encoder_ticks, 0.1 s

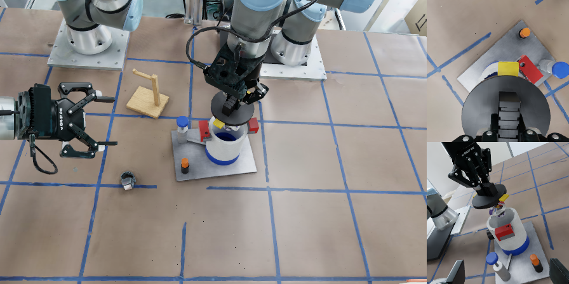R joints 76 -72 89 -59 -40 -121, 515 -159 275, -28 86 -43, 92 10 -39, 88. L joints -107 -92 -101 -78 90 15, 432 97 253, -1 0 -100, -54 -84 0, 21. Camera 861 -7 811, -49 8 -87, 1 100 9
2910,1226,3058,1380,1588,675,88,829,1007,898,1165,3073,2224,21

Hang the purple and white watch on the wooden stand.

2958,1383,2905,1604,1568,312,88,792,998,1000,1075,3074,2266,0
